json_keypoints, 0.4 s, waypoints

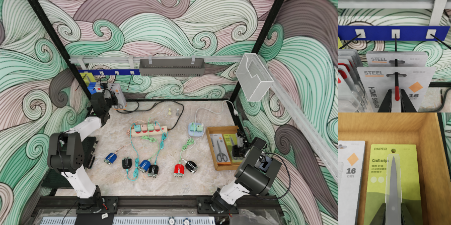R 308 -482 26, 63 1 -77, 4 -100 2, 20. L 571 299 260, 99 1 -16, 1 -100 0, 12. Camera -108 -69 883, 64 1 -77, 0 -100 -1
{"right": {"points": [232.3, -482.9, 119.2, 307.4, -461.4, 25.9, 308.9, -501.8, 26.6]}, "left": {"points": [452.8, 298.4, 279.9, 571.3, 283.4, 260.3, 571.0, 315.3, 260.3]}}

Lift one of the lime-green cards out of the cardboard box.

{"right": {"points": [232.2, -483.1, 119.2, 307.5, -464.6, 26.0, 308.8, -498.7, 26.5]}, "left": {"points": [466.7, 298.3, 277.8, 585.3, 286.3, 259.1, 585.1, 312.3, 259.2]}}
